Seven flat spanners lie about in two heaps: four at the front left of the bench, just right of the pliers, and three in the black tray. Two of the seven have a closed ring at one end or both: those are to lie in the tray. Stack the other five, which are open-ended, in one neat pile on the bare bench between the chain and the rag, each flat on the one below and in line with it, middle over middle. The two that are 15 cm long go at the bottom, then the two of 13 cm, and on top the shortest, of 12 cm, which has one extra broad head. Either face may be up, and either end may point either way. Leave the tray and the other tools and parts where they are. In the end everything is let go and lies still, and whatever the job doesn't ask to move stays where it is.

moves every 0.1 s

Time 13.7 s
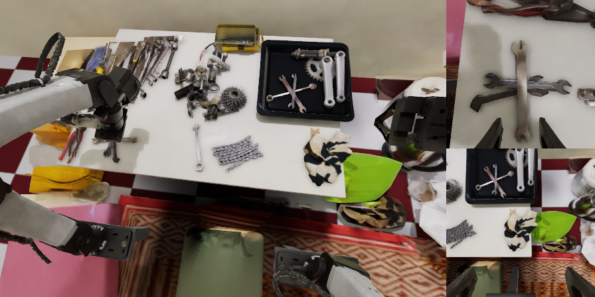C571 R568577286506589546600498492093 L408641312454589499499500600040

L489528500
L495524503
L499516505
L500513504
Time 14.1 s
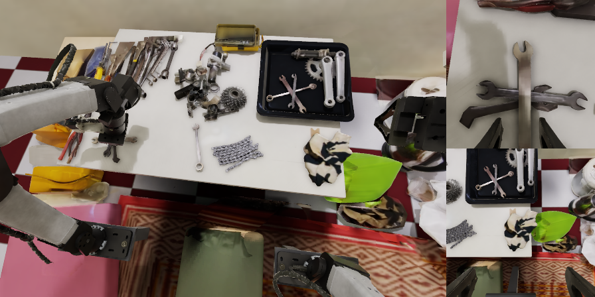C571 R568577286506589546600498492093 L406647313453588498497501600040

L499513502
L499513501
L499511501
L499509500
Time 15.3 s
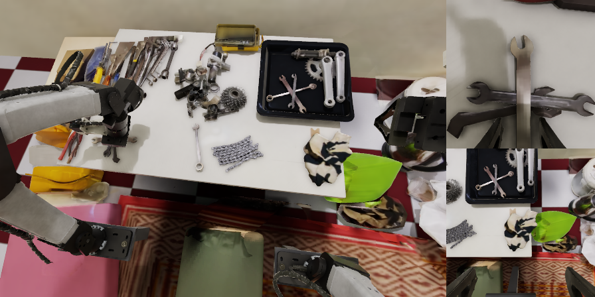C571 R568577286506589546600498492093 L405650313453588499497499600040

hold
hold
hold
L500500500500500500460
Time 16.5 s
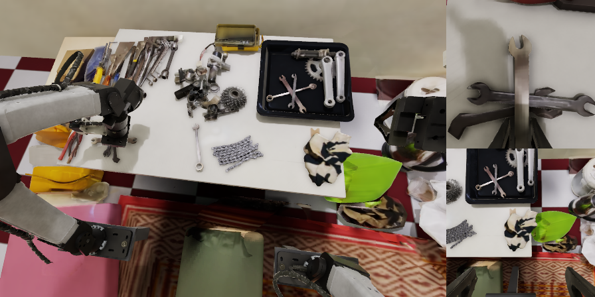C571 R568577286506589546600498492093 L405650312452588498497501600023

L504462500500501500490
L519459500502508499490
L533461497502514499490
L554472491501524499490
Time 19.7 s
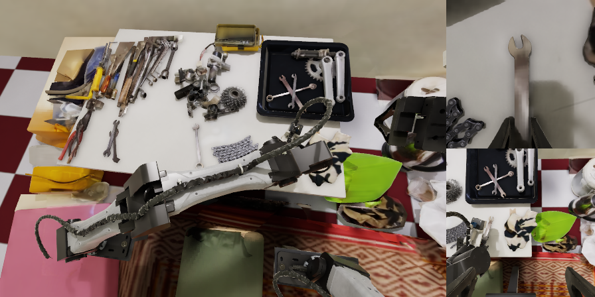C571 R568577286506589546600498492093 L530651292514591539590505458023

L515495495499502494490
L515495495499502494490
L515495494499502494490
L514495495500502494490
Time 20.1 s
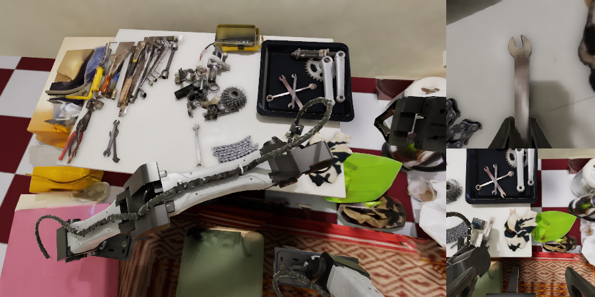C571 R568577286506589546600498492093 L531651291516591539590503457023

L512495496500501495490
L507496499500501497490
L503497501
L501497503
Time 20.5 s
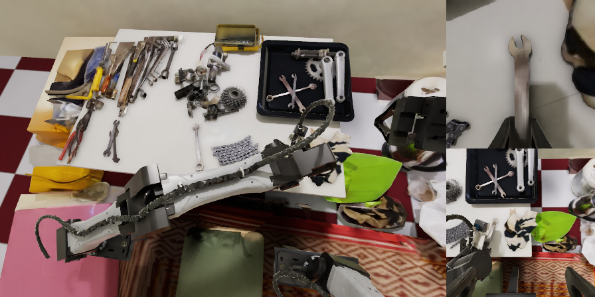C571 R568577286506589546600498492093 L533650290519590538590500456023

L500498502
L499499502
L498502501
L497502501
L498502500
L498502500
L498502500
L498502500
L498502500
L498501500
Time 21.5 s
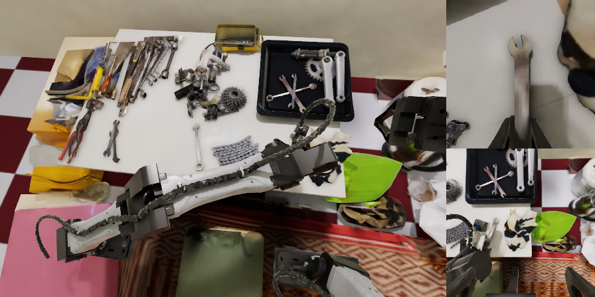C571 R568577286506589546600498492093 L534649290520590538589499455023

R500500500500500500460 L499499500500500500518
R500500500500500500460 L501496499500500500517
R500500500500500500464 L501495499500500500515
R500500500500500500485 L501494500
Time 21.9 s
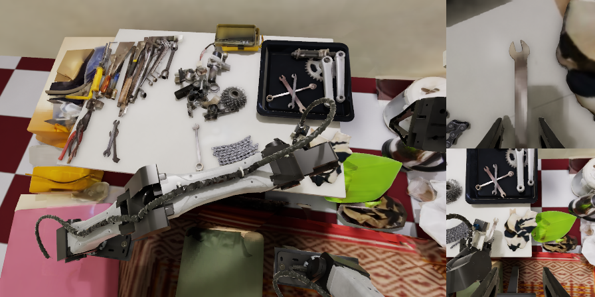C571 R568577286506589546600498492043 L534648290521590538589499455039

R500500500500500500492 L498495500
L496495500
L495475500
L495454500
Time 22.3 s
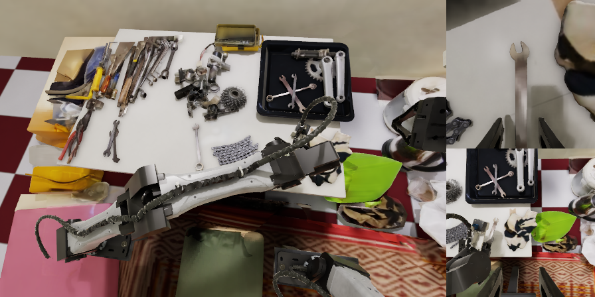C571 R568577286506589546600498492039 L534645290520590538589499455039

R498504504 L490445500500499501500
R497508509501500500500 L481451500
R494520519502501500500 L457475500499497506500
R490529529504501499500 L443478503499496506500
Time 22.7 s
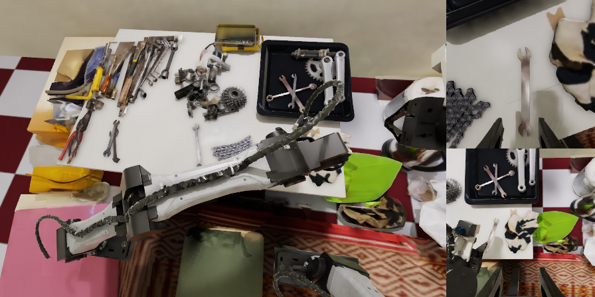C571 R566582288505589545600498492039 L528637289516591537590502456039

R486539542506502499500 L437474509501495500500
R486542552510504498500 L446468516504494491500
R486544561513505497500 L441476518506494489500
R486546567514506497500 L437484518506494489500
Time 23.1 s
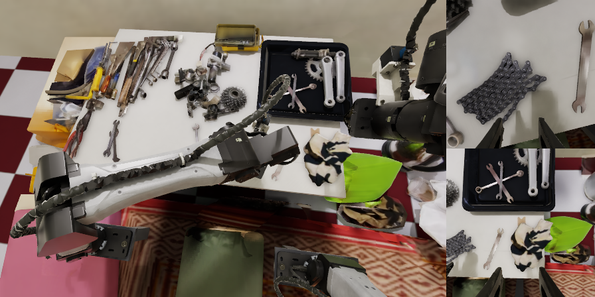C571 R559599300505588546600498493039 L504635291510592537592506461039

R486546571515506497500 L433489518506494490500
R486545572516506498500 L434488519506493490500
R486543572516506498500 L434487519506494490500
R486543571516506498500 L434488517506494491500
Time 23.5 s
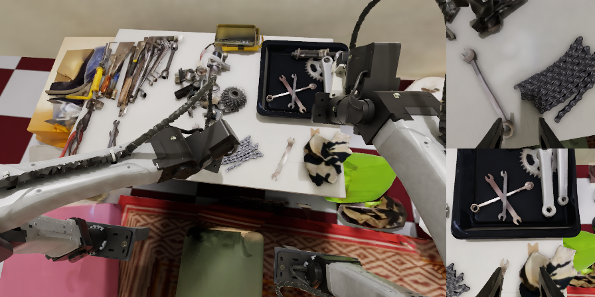C571 R553619319508585552599497490039 L477636295509591540595504470039

R485540568516505498500 L432490515505495492500
R485539564516505498500 L431492514505496493500
R488530555514504498500 L430493513504497494500
R490522546513504498500 L429494513504497494500
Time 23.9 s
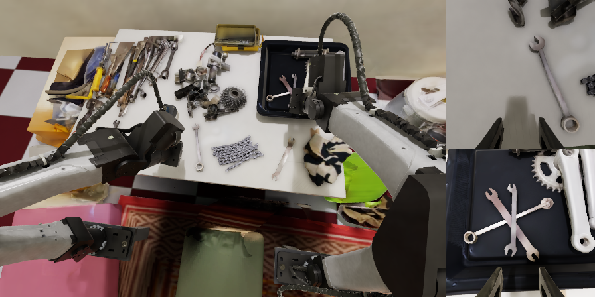C571 R548636334510581558599496488039 L451637299507590543598502479039

R494510536511504499500 L430495512504498495500
R496500530511503499500 L430497511504499496500
R498492523509502499500 L430500510504500496500
R499490517507502499500 L431503511504501496500
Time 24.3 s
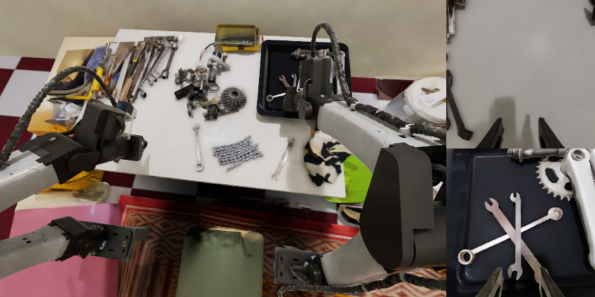C571 R547640340512577562599496486039 L424638303504590544599501490039

R498491513505502499500 L434503510505502497500
R498494510504501500500 L438501511506504497500
R498496508503501500500 L451497510506506497500
R499497507 L462494511507506497500
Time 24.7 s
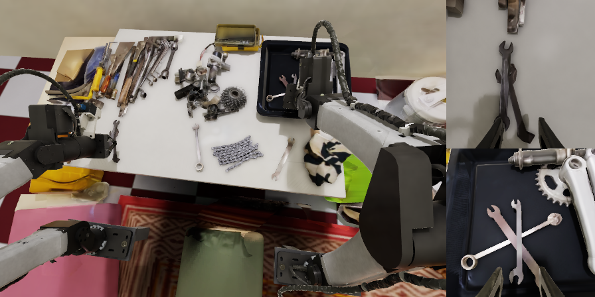C571 R547639342513576564599496485039 L400640305501589545600500497039

R499497506 L479494509506508498500
R499497504 L488495508505507498500
R499498502 L497495507505506498500
L501493508505505498500
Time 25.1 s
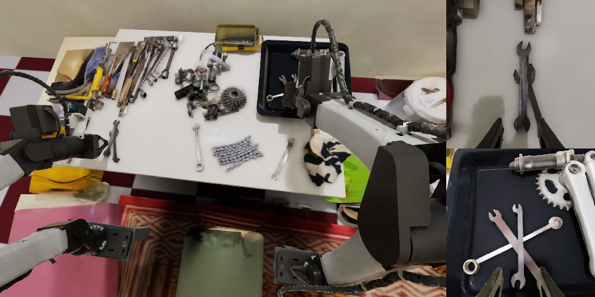C571 R547638343513575565599496485039 L394641305503589545600500494039

L504492508505504498500
L504493507505502498500
L503492507505501498500
L503492507505501498500
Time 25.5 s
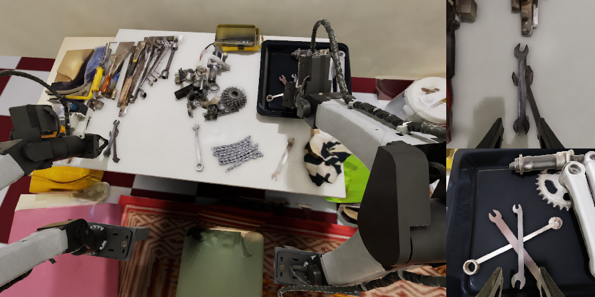C571 R547638343513575565599496485039 L395641306504589546600499492039

L502493506504501498500
L501494504503501498500
L500495503
L500495502
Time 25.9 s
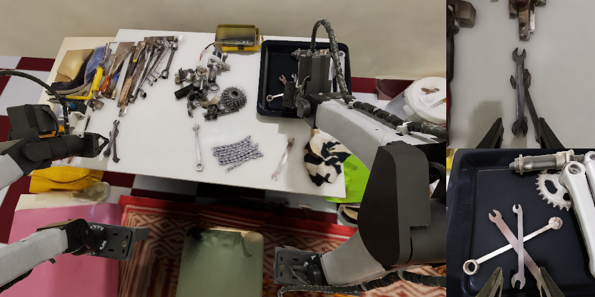C571 R547638343513575565599496485039 L395640306507587548600497491039

L500496502
L500497501
hold
hold
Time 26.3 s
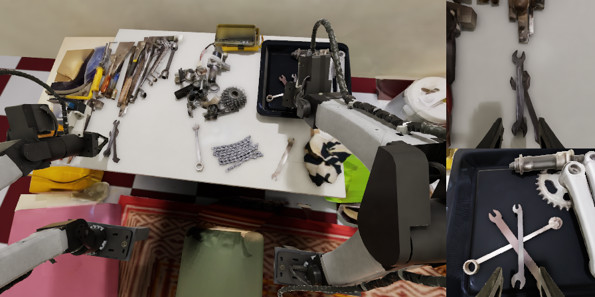C571 R547638343513575565599496485039 L395639307507587549600497490039

hold
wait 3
R502503505499500500486
R503506509497499500486
R505514517494499501492
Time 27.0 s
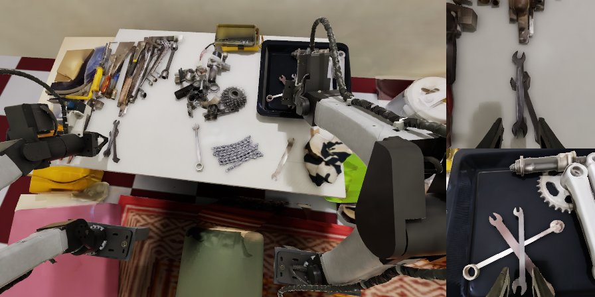C571 R546639346513575565599496485026 L395639307507587549600497490039

R508522521492498501500
R506524514492498501500
R507524505493498501500
R505518497494498500500
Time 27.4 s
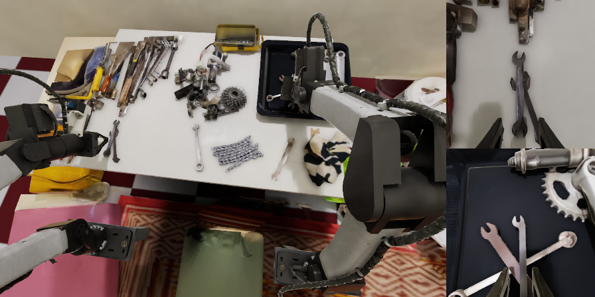C571 R548645351512578561599496485026 L395639307507587549600497490039

R503512498496498500500
R502508499
R502508498
R502506498
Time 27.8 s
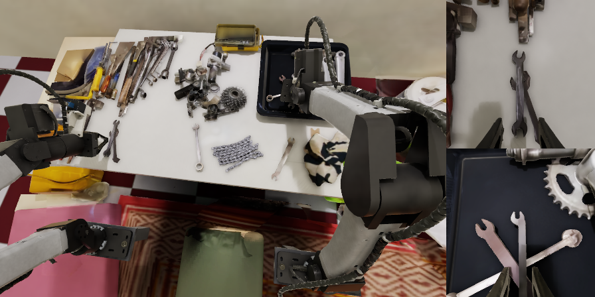C571 R548648351512580559599495486026 L395639307507587549600497490039

R502505499
R502504499
R502503499
R502503499
R502503499
R502503499
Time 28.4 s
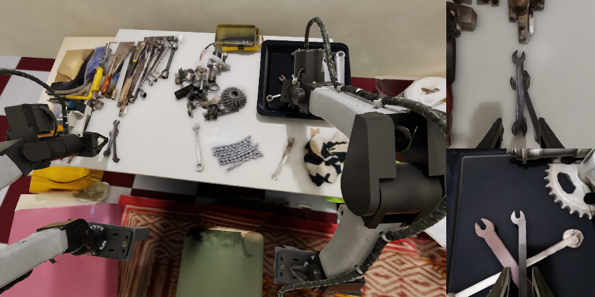C571 R548648351512580559599495486025 L395639307507587549600497490039

R502503499
R502503499
R501503499
R501503498
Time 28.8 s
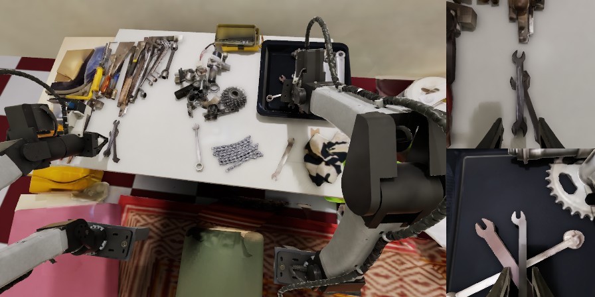C571 R548648351511580559599496487025 L395639307507587549600497490039

R501503498
R501503498
R501503498
R501503498500500500474
R501503498500500500474
R501503497499501500491
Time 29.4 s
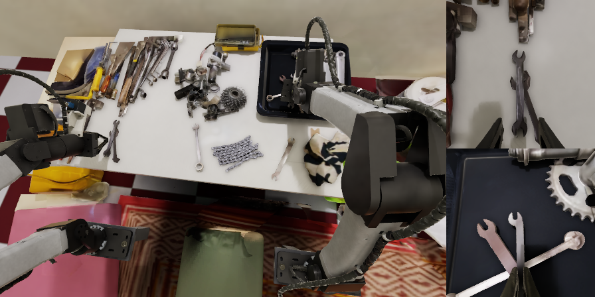C571 R548648351510579560599496488008 L395639307507587549600497490039

R501503497499501500493
R501503497499500500493
R501503497499500500493
R501503497
R501503497
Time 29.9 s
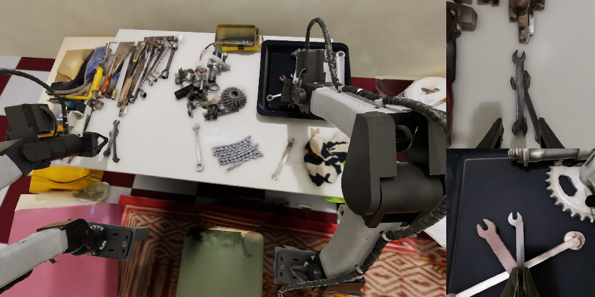C571 R548648352510579560599496488008 L395639307507587549600498491039

R501503496
R500503496
R500503496
R500503496
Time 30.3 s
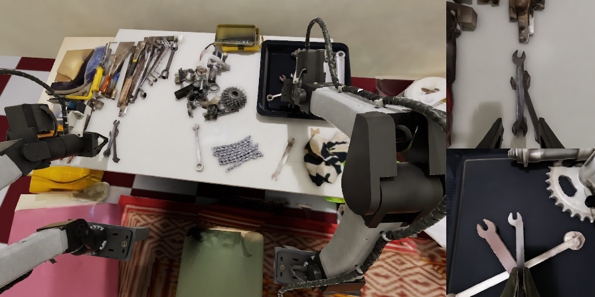C571 R548648352510579561599497487008 L395639307507587549600498491039

R500503496
R500503496
R500503496
R500494496
R500485496
R500480497
R500473499
R500468513499492500493
R499462527500485500493
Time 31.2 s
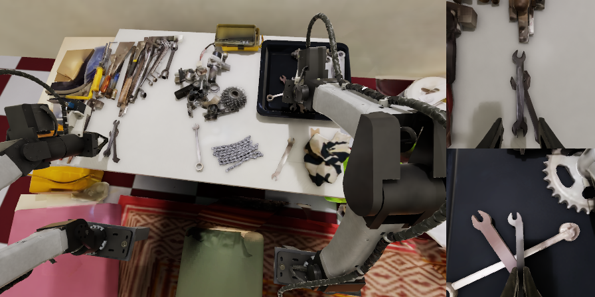C571 R549647350510583555599495490008 L395639307507587549600498491039

R499462544502478501493
R496471552502472501493
R492486547500470501493
R489493540499470501493
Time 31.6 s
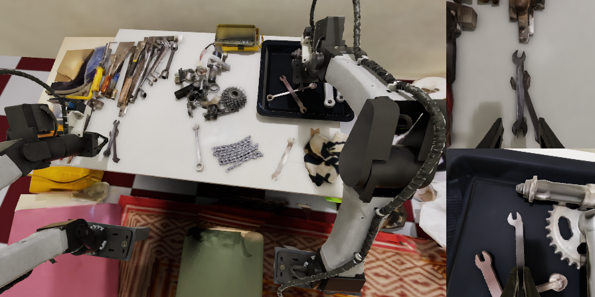C571 R553643364498584554599495511008 L395639307507587549600498491039

R488495533499472501493
R488493530500474501493
R488496526502478501493
R489501522502481501493
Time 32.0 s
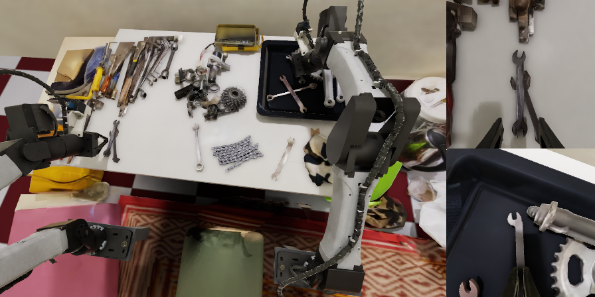C571 R553647373487586549595496532008 L395639307507587549600498491039

R489502513502486502493
R490499510503490502493
R491493507504494502493
R491495508504495501493
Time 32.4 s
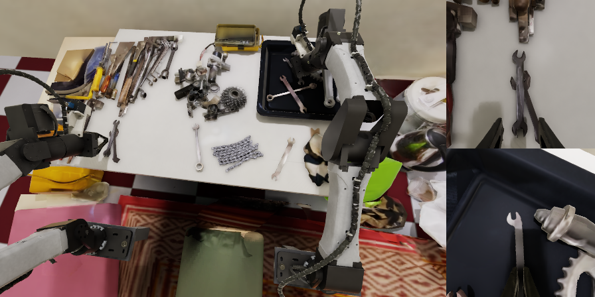C571 R553650374483587547592497539008 L395639307507587549600498491039

R491498508504496502493
R491500508504497502493
R491500508504497502493
R491500508504498502493
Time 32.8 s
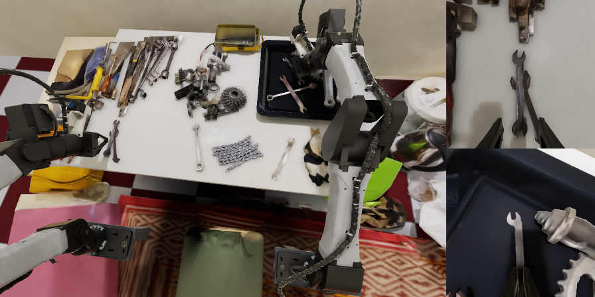C571 R553650374482586547592497540008 L395639307507587549600498491039

R492501507503498501493
R492501506503498501493
R492500505503498501493
R492500505503498501493
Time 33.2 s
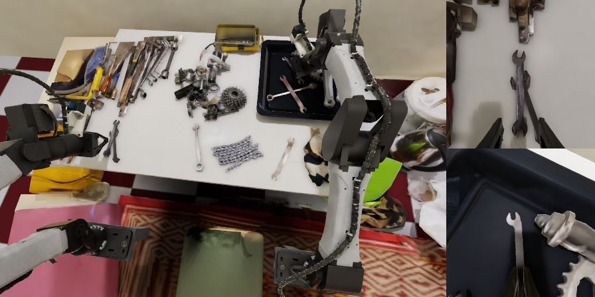C571 R553650375481585549591497540008 L395639307507587549600498491039

R494501504
R496501502
R496501501
R497501501
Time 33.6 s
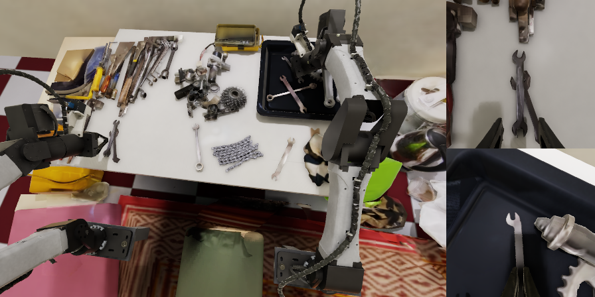C571 R552650376481585550591497541008 L395639307507587549600498491039

R498501501
R498501500
R498501499
R498501499
R498501499
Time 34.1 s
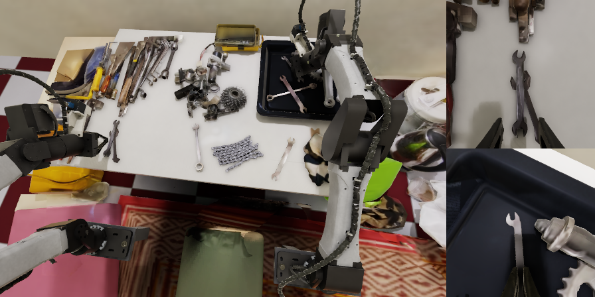C571 R552650376480584550591497541008 L395639307507587549600498491039

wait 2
R498501499
hold
R498501499
R499499499499500500532
R499498499499500500532
R499497499499500500523
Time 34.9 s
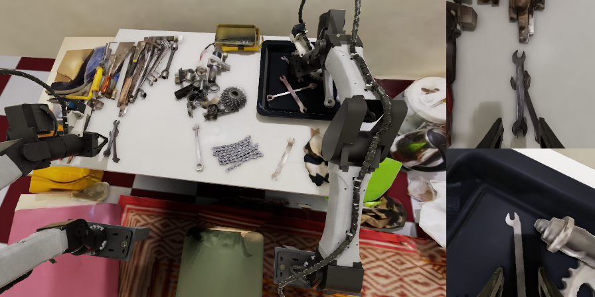C571 R552650376480584550591497541038 L395639307507587549600498491039

R498496499
R498492499
R498488499
R498462494
R499435492
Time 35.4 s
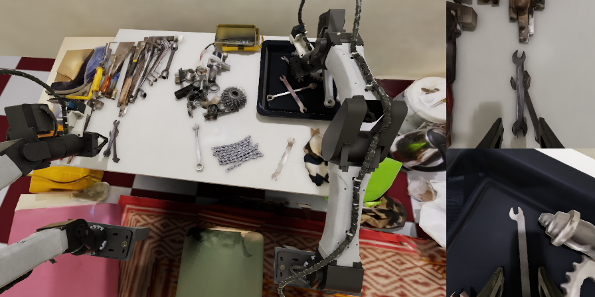C571 R552649373480586546591499541038 L395639307507587549600498491039

R499427480500499499500
R499425470501498498500
R499446447497496496500
R499455439499495495500
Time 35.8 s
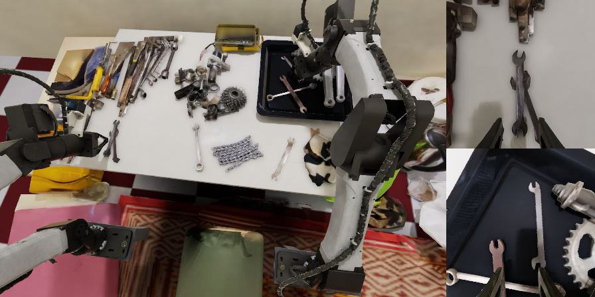C571 R551640359480591535590503544038 L395639307507587549600498491039

R500465448502495495500
R501470465507496495500
R502478487510497496500
R502485497511498497500
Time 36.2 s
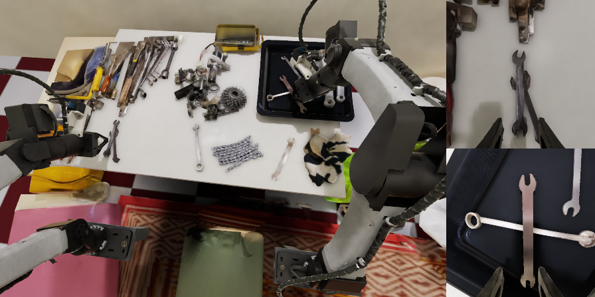C571 R550642341481595526588505547038 L395639307507587549600498491039

R503480509512499497500
R503472515513499498500
R503464520514500498500
R502463519513500499500
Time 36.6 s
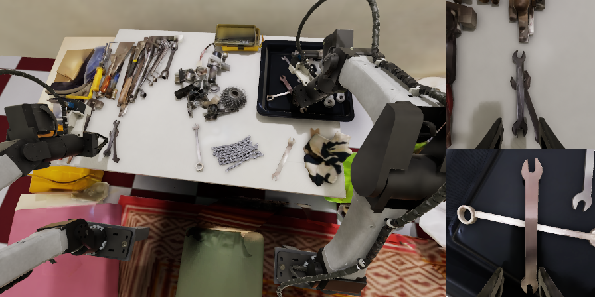C571 R550645340481595527588504548038 L395639307507587549600498491039

R502463516512500499500
R502464515511500499500
R502467514511500499500
R502476512508500499500
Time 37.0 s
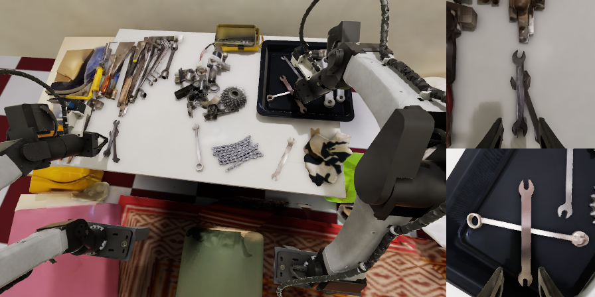C571 R551638342482592534588499548038 L395639307507587549600498491039

R501487508505500499500
R501497504
hold
R500502500
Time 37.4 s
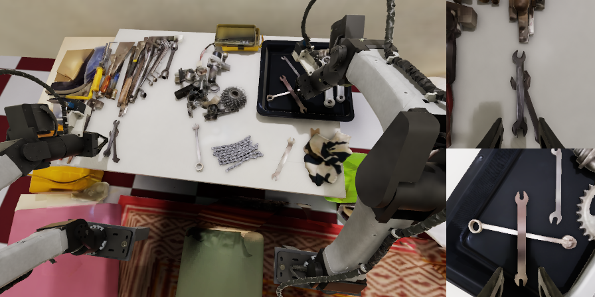C571 R551636344483591537588497548038 L395639307507587549600498491039

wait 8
R498506502
R497512504
R495523507
R494536510
R495540507497501501500
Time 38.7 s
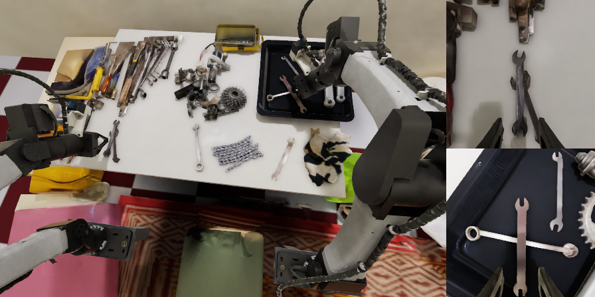C571 R550639346483591538587496549038 L395639307507587549600498491039

R497538503496501501500
R499529499497502501500
R500522498
R500523496497502501500
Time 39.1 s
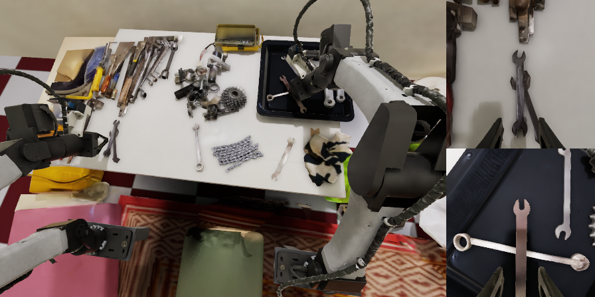C571 R549644348483590539587495549038 L395639307507587549600498491039

R500524495496501501500
R500524494496501501500
R500523493495501501500
R500521492495501501500
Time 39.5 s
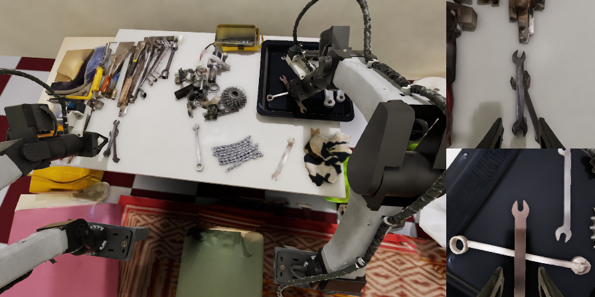C571 R549645348483590539587495549038 L395639307507587549600498491039

R500520492495501501500
R500519492495501501500
R499519492495501501500
R500518492496501501500
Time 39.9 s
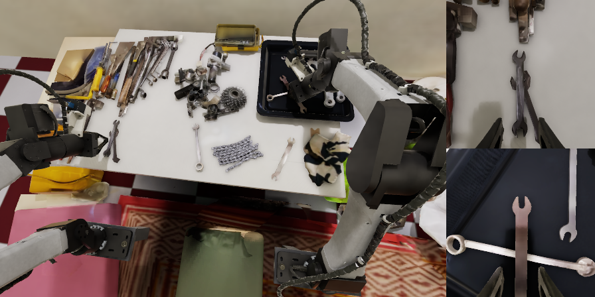C571 R549647347483591537587496549038 L395639307507587549600498491039

R500512494497501501500
R500504498
R500498502
R500497502
